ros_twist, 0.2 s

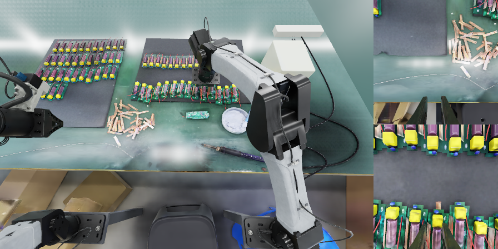R 528 -101 40, 38 -1 -93, -1 -100 0, 22. L 265 330 175, 41 0 -91, 0 -100 0, 19. Camera 81 -45 566, 43 2 -90, 2 -100 -1

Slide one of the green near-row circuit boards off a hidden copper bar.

right_twist: {linear: {x: 0.018, y: -0.005, z: -0.021}, angular: {x: 0.00, y: -0.03, z: 0.00}}
right_gripper: {position: 0.023}
left_twist: {linear: {x: 0.000, y: 0.000, z: 0.000}, angular: {x: 0.00, y: 0.00, z: 0.00}}
left_gripper: {position: 0.020}
